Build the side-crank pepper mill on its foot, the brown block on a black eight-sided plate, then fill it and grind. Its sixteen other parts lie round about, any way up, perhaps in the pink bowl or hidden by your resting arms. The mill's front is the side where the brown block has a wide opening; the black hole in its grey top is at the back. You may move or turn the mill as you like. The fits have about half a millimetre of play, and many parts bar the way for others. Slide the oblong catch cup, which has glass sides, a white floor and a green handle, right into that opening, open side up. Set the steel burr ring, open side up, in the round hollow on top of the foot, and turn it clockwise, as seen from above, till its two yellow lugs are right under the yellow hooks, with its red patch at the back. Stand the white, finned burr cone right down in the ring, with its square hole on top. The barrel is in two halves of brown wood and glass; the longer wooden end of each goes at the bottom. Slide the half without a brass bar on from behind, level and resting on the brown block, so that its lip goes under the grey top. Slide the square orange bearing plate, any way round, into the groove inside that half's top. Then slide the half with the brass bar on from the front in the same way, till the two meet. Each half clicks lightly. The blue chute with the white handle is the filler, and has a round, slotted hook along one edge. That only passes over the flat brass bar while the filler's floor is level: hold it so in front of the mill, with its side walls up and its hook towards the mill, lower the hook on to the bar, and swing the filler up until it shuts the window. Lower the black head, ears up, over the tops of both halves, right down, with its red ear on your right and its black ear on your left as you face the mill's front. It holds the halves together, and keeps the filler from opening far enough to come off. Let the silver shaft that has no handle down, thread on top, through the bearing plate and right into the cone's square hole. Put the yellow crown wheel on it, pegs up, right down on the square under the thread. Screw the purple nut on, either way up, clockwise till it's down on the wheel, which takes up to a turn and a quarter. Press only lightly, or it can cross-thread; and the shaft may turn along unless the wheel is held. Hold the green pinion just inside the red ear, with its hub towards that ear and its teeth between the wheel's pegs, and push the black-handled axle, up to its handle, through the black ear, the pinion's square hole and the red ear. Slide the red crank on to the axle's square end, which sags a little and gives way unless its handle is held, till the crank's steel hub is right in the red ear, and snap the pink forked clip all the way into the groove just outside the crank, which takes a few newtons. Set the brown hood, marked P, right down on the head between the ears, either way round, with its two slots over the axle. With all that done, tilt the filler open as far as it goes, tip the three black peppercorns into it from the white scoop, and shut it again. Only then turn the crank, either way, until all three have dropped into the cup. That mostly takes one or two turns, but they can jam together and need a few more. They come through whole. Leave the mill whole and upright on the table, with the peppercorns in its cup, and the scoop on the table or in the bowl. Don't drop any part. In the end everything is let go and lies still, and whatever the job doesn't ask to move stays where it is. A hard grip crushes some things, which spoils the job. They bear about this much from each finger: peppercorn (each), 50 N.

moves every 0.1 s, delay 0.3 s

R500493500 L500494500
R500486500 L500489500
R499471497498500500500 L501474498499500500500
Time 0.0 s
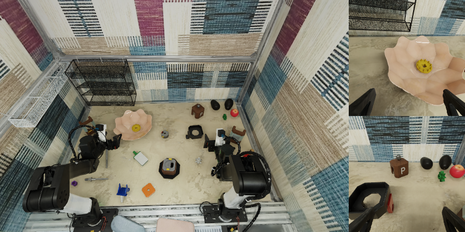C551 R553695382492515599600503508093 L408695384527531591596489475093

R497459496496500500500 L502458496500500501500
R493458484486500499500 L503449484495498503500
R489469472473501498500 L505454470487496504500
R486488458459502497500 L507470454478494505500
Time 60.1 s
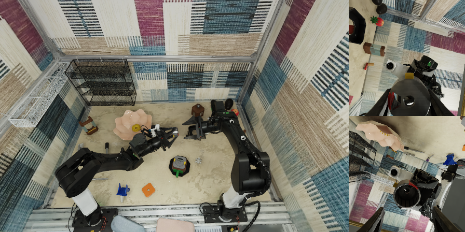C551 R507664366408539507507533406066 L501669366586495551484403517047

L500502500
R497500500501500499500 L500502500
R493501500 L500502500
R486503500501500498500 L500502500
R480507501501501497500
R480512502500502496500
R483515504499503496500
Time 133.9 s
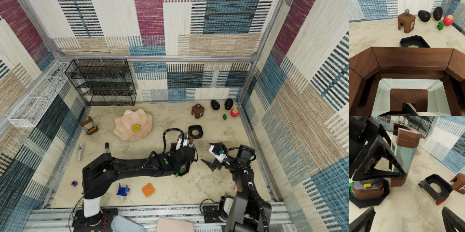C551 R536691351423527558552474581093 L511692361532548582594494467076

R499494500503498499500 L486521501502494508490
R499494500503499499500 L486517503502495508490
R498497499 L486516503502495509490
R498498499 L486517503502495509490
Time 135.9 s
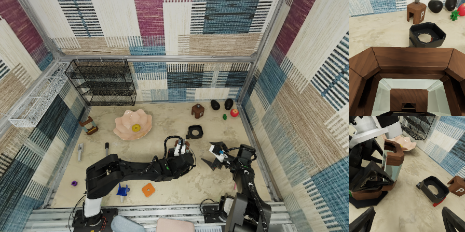C551 R536690352423526559551470580093 L506701359523549584596501473076

L501500494
L500503494
L499502494
L498502496
L498501494
L497502490
L497502488
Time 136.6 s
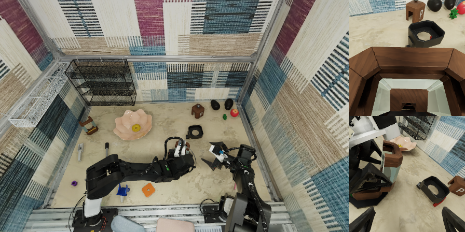C551 R536690352423526559551471581093 L507701358523549584596502472076

L496502487
L497503488
L497503489
L497503490497501500490
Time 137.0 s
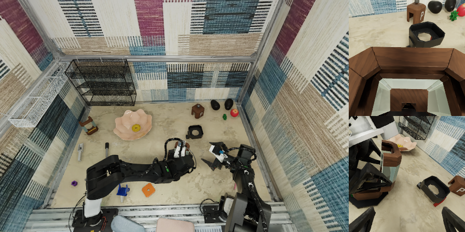C551 R536690352423526558552471581093 L506701357523547585597501474076

L497503491497502500490
L497503491497502500490
L497503491497502500490
L497503492497502500490
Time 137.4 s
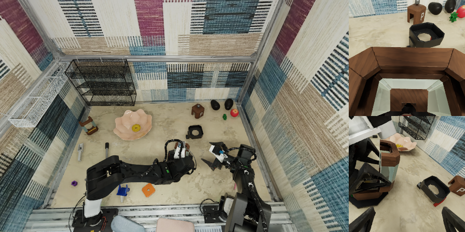C551 R536690352423526558552471581093 L506701357522546586597501474076

L499503495
L500503497
L501503498
L501503499
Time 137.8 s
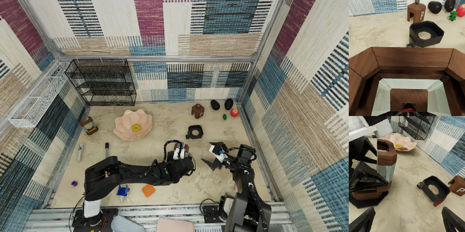C551 R536690352423526558552471581093 L505701355523547585596500474076

L501502499
L501502499
L501503499
L500502500
L500502500
L500502500
L500502500
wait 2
L499503497
L499504494499500501490
L498504491
L497504487
L497505487
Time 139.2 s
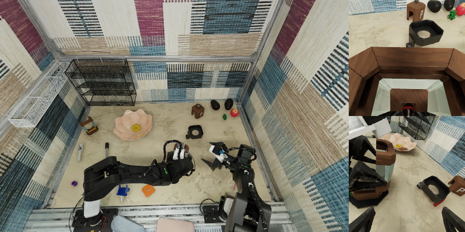C551 R536690352423526558552471581093 L505701355524548585596500473076

L498505489
L499505492
L499505494
L499505494
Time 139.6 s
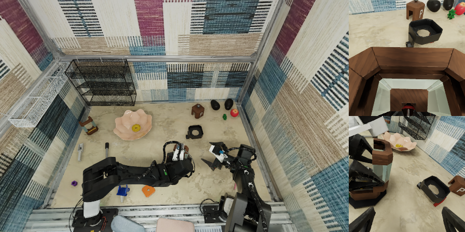C551 R536690352423526558552471581093 L505701353524548584596500473076

L499505494
L499505494
L499504495
L499504497
L499504498
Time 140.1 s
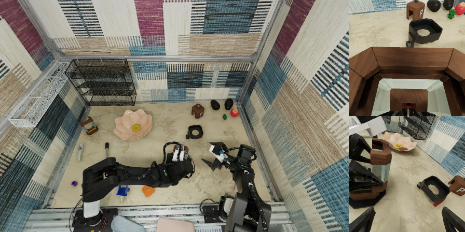C551 R536690352423526558552471581093 L505701352523548585596500473076

L499504498
L499504498
L499504499
L500504499
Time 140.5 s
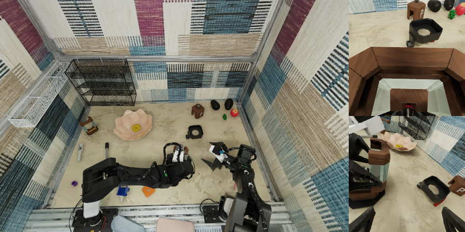C551 R536690352423526558552471581093 L505701352523548585597500474076

L500504499
L500504499
L500503500
L500503500
L500503499
L500503500
L500502500
L500502500
L500502500
L500502500
L500502500
L500502500
L501502500
L500502500
L500502500
L500503497499502501490
L499504494499504502490
L498505490498504502490
L497506487498504502490
L498506489498503502490
L498506491498502502490
L499506493
L499506494
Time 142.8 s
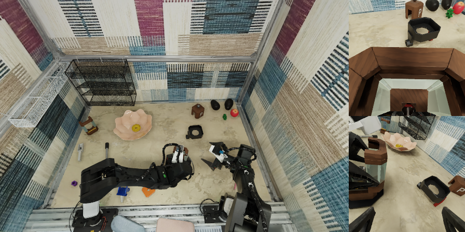C551 R536690352423526558552471581093 L504701351525548584596500471076

L499506494
L499506494
L499506494
L499506494
L499506494
L499506494
L499506494
L499506494
L499506494
L498504496
L498503499499500501490
L498502500
L499500502500499500490
L499500502
hold
L499500501500500500515
L499500502500499500515
L499498503501499500512
L501486510506496497500
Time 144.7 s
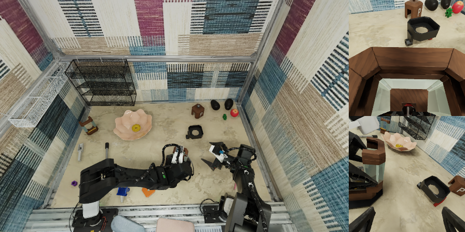C551 R536690352423526558552471581093 L504701350526549583596500470077

L502482513507496496500
L502482513507496496500
L502483508506496496500
L502486502505498497500
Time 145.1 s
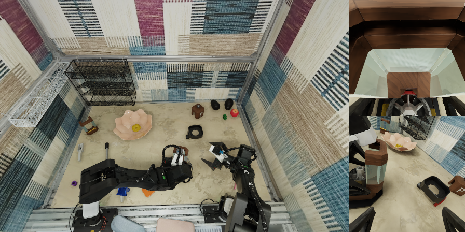C551 R536690352423526558552471581093 L503706347527555579594501467090

L500490495504499499500
L497492490
L494494481
L491495475
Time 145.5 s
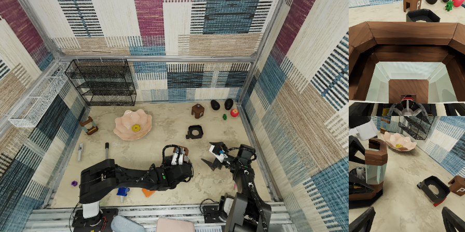C551 R536690352423526558552471581093 L504703348526551582595500470090

L488494477
L488491482
L490490491501497498500
L490492496
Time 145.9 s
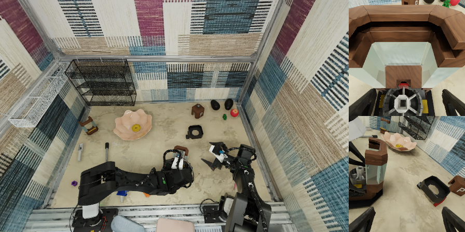C551 R536690352423526558552471581093 L504704342527550582595501468090

L491494498
L492495498
L492495498
L493495497
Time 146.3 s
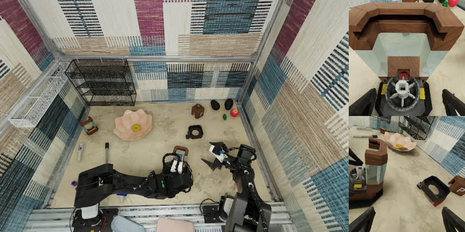C551 R536690352423526558551471581093 L503703340527549583595500469090

L494495498
L497495498
L498498499
hold
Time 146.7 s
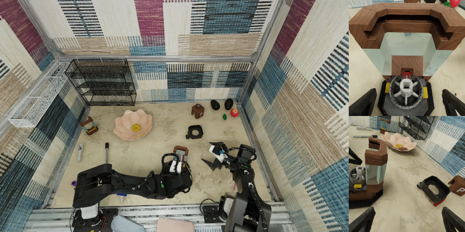C551 R536690352423526558551471581093 L502702340526549583595500470090

hold
hold
hold
hold
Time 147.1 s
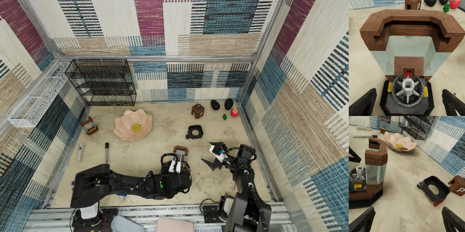C551 R536690352423526558552471581093 L501701340526549583596500471090

R493505496498497502500 L500499497501502502500
R487510492496494504500 L499497494502503504500
R474522482491488508500 L496489482505506510500
R462530474488483512500 L493481473509509516500
R460530472488482514500 L489475464513513522500
R464525475490484513500 L485473461515514527500
R474513485495488511500 L483477464515513529500
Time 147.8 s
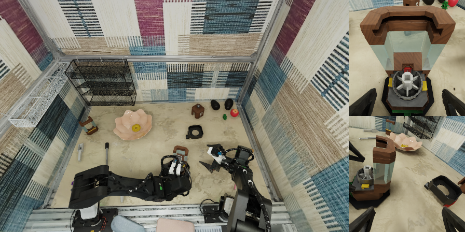C551 R532695348418526551547479586093 L501700336527548584594504467090

R480505492499491508500 L483479469515511529500
R482499499501494506500 L486486480512508523500
R481498503502496505500 L490488489509505517500
R482496506503498503500 L494490498506502510500
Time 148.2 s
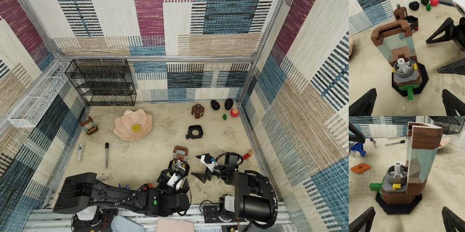C551 R520706338408521532533499594093 L498691321531542585583531454090

R486494510504500502500 L498491501504500506500
R493491513506502500500 L501492502503500503500
R497493512505503500500 L503492502
R500495508503503499500 L504493501
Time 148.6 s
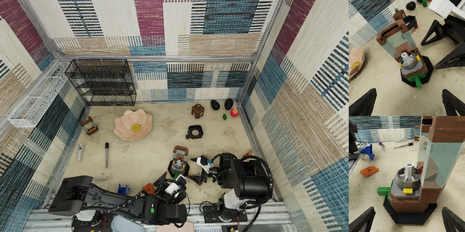C551 R514708337405518526527503596093 L495690318529541586576544453090

R500498506501503499500 L504494501
R500500504 L503494501
R500500504 L502497500
R500500503
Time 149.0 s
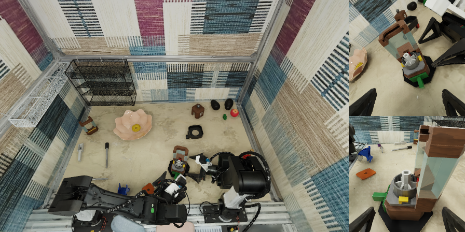C551 R513706339405516527528499596093 L495688318529540587576546454090

hold
hold
hold
hold
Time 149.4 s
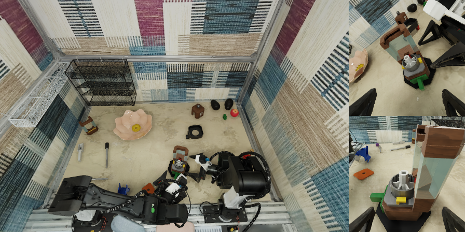C551 R513706340406517529529499596093 L495687318529539587575547454090

hold
R498499500
R497500501
R494500502
R493502504
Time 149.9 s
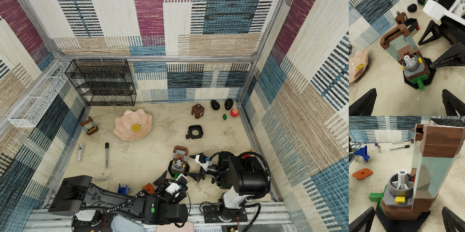C551 R513706340406517530530499595093 L495687318529539587575547454090

R491503505
R491503507
R492501507
R493500508
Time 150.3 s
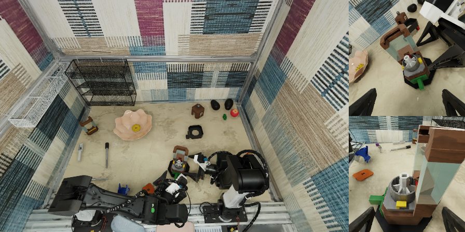C551 R511706340406517528528499596093 L495687318529539587575547454090

R493499507
R492500506
R491500505
R490501505
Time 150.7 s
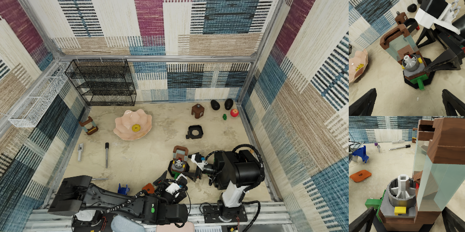C551 R508707341406518530530499595093 L495687318529539587575547454090

R491500504
R492500505
R494500504
R495501504
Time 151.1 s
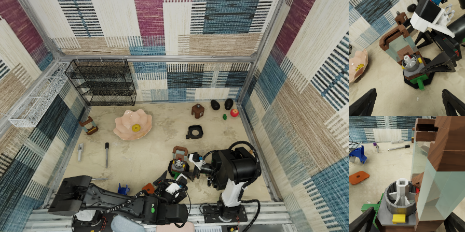C551 R505708342406518529530499596093 L495687318529539587575547454090

R497500503
R498500503
R499500503
R499500503
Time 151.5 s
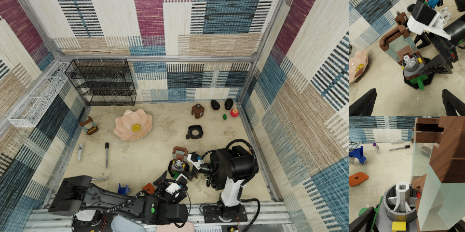C551 R504708342406518530530499595093 L495687318529539587575547454090

R499500503
R499500502
hold
hold
hold
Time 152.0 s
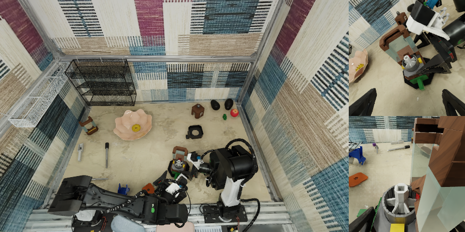C551 R504708343406517530530499595093 L495687318529539587575547454090

hold
hold
R500500500500500501473
R500500500500500501473
R500501500500500500484
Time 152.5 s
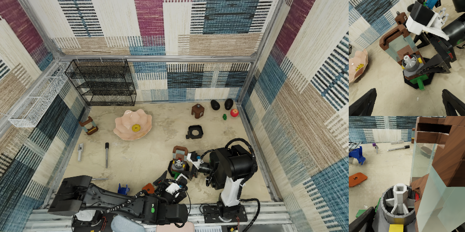C551 R504708343406517530530499595093 L495687318529539587575547454090

R502500503501502500495
R502500503501502499495
R501500503501502500495
R501500502501502500505
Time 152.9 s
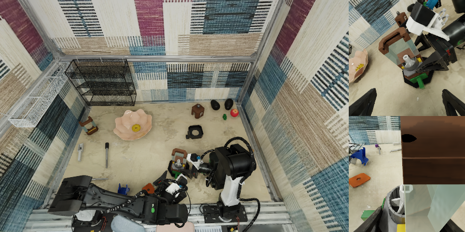C551 R503708342405516527528500596071 L495687318529539587575547454090

R501500502
R501500502
R501500502
R501500502
R501500502
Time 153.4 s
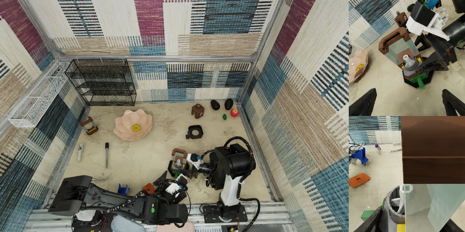C551 R503708342405516528528500596071 L495687318529539587575547454090

R501500502
hold
hold
R500500501501500499522
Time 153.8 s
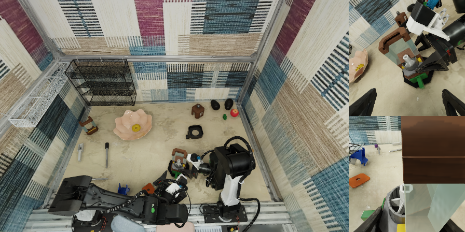C551 R503708342405516528528500596071 L495687318529539587575547454090

R500500501500500499522
R503499499500499500514
R505498495
R511498491499496501500
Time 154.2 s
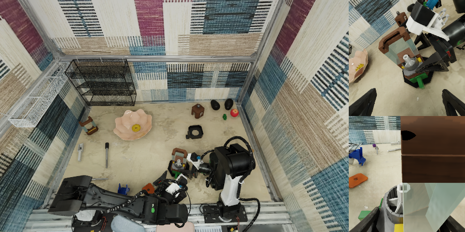C551 R504708343406517531531499595085 L495687318529539587575547454090

R516497488498496500500
R524496485498496500500
R529497482497495500500
R525501480495494500500
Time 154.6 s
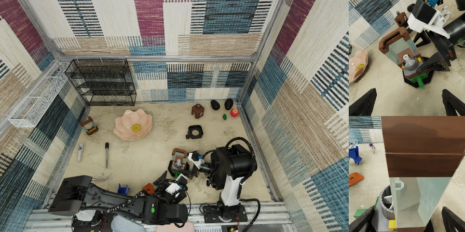C551 R506707344407517533533497594092 L495687318529539587575547454090

R514505474492491502500
R502507474490489504500
R497506477490490505500
R495502482493491505500
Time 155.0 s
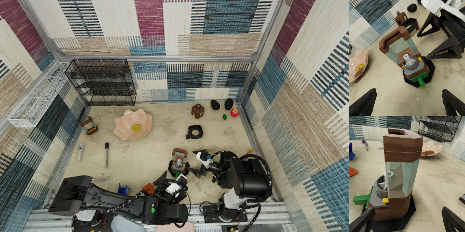C551 R517704345410518540538490592092 L495687318529539587575547454090

R495497486495492505500
R496495488496493505500
R496494489497494506500
R496495490497495505500
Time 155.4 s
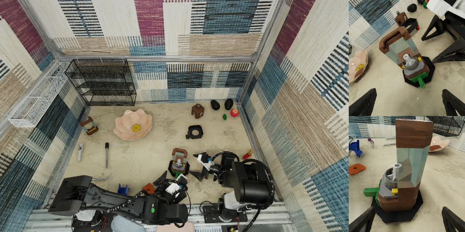C551 R517707342409521535535495594092 L495687318529539587575547454090

R497496491498496504500
R498498493498497503500
R499499496498498502500
R499500498
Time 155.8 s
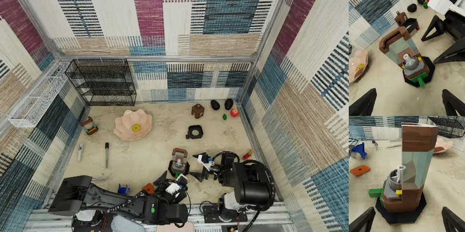C551 R517706340407519532531497595092 L495687318529539587575547454090

hold
hold
hold
R500495503501500500486 L499499496501499500500
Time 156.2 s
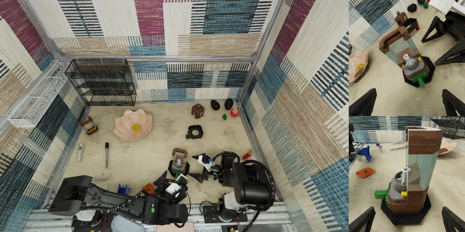C551 R516705339406517529529499596092 L495687318529539587575547454090

R501490505501501500486 L497498492502498501500
R501476509501501500488 L494494483505496502500
R501464512500500500495 L491490478508494502500
R501456509 L488485477511494501500
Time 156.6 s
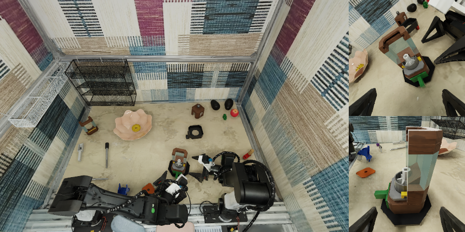C551 R516705339406517529529499596083 L496687317529540587575547454090

R501456502494500500500 L485482479514495501500
R498461491491500500500 L484478483515496501500
R496464486490500500500 L486475485516498500500
R486471490488497495500 L489475487514500500500
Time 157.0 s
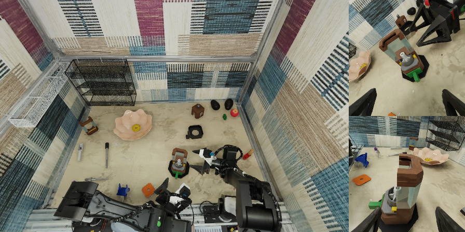C551 R517692343406515530529491595074 L497685308528535589575550457090

R477476498487494489500 L490476489514501500500
R465487505486491482500 L492481494511501500500
R460497508487490476500 L494485497509501501500
R458510504489489471500 L493490501507501501500
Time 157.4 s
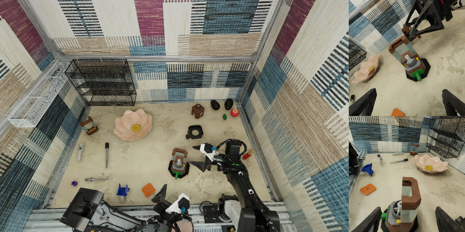C551 R513676341405518525524494597074 L495679300528523593576554463090

R459512500493489468500 L495492502505500501500
R462514494498487467500 L496494502504500501500
R464515489501486467500 L497495502503500501500
R468518484503485467500 L497496502503500502500
